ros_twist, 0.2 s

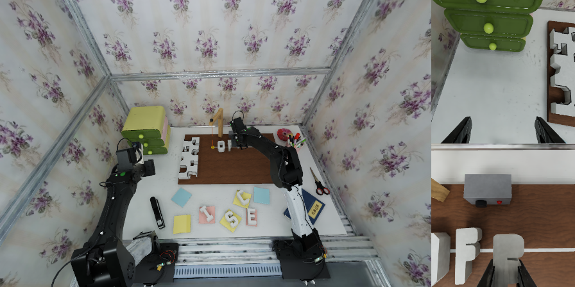R 547 -105 72, 56 -4 -83, -2 -100 3, 19. L 323 361 186, 70 10 -71, 14 -99 0, 68. Camera -124 35 866, 64 0 -77, -2 -100 -2

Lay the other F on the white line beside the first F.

right_twist: {linear: {x: -0.002, y: -0.002, z: -0.030}, angular: {x: 0.01, y: 0.01, z: 0.00}}
right_gripper: {position: 0.016}
left_twist: {linear: {x: 0.000, y: 0.000, z: 0.000}, angular: {x: 0.00, y: 0.00, z: 0.00}}
left_gripper: {position: 0.068}
